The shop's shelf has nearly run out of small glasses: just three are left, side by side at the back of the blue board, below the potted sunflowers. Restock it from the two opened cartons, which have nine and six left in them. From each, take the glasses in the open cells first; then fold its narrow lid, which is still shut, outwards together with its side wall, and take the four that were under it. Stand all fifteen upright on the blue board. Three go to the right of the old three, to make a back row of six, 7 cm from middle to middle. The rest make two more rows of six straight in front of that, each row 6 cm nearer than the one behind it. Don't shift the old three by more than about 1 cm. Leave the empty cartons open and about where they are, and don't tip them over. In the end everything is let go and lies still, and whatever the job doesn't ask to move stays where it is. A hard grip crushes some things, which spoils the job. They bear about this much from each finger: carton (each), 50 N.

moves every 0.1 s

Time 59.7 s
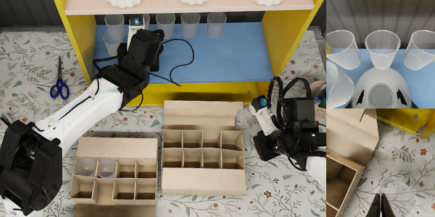C562 R562701332482589542591500541003 L482675389498551586600500502045

R499497502503499502500 L502500506
R498497502503499502500 L502501506
R498498501503499502500 L502502506
R498497501502499502500 L501502505
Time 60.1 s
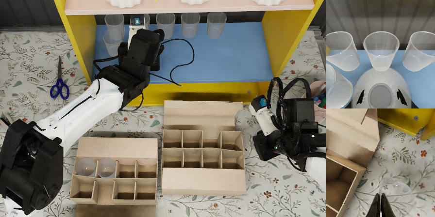C562 R561701332481588543591500542003 L482675390499550587600500502045

R499497500 L501500503
R500497499
R500497499
R501498500
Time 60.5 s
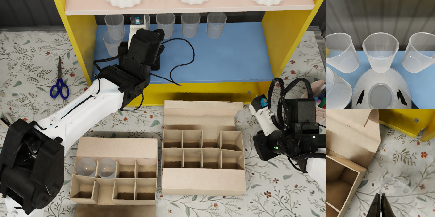C562 R561701332479588544591501542003 L482675391499549587600500501045

hold
hold
hold
hold
R500496497498500500540 L500500500499500500514
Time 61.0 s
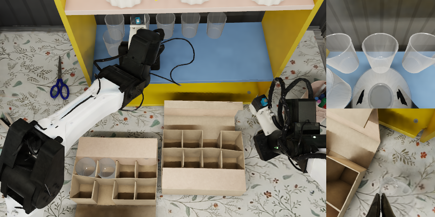C562 R561701332479588544591501542011 L483675391499549587600500501046

R500491495497500500540 L500500500499500500513
R500486495497500500540 L501499488500500500509
R500481498499500500530 L501500476
R503483502500499500523 L500499453
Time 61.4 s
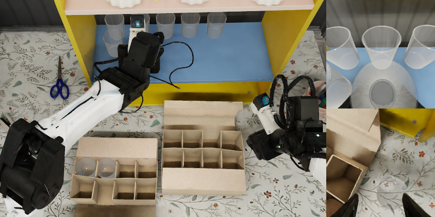C562 R561698331479588543591501542064 L482678390498550586600501501056

R506488504501499500508 L501485437502498499500
R510493508502498500500 L503474419503499498500
R512496510503497501500 L502473413504499496500
R509496516511497504500 L495482412498510490500
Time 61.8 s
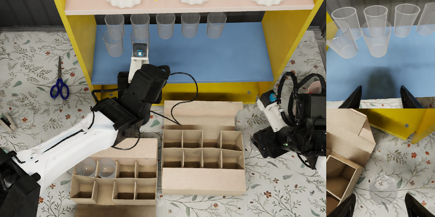C562 R565695333479586545591500542072 L484676363502553585600502496056

R505496522520498507500 L490491413492521484500
R499503524530497510500 L483502417484531481500
R496505524537496512500 L481508420479537481500
R496501523540496513500 L477514419475540485500
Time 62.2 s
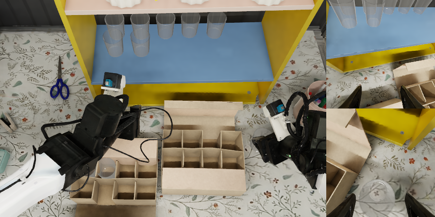C562 R567702334471573562591500542072 L475674339532560573595484473056

R496494524542496513500 L475522411472543489500
R497493520535497511500 L473524404470544494500
R498497515528498509500 L470525399469545496500
R499504507516500507500 L468524395470545500500
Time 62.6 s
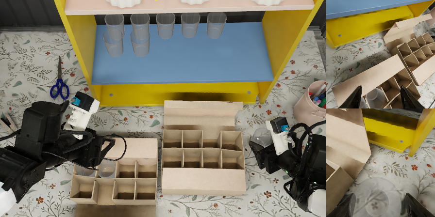C562 R566707335464554576590499543072 L463677321553571547582470451056

R500514500505501505500 L465522392471545503500
R500508500502501504500 L474526430482534504500
R500503501501501502500 L482529471494522504500
L494533494498511501500
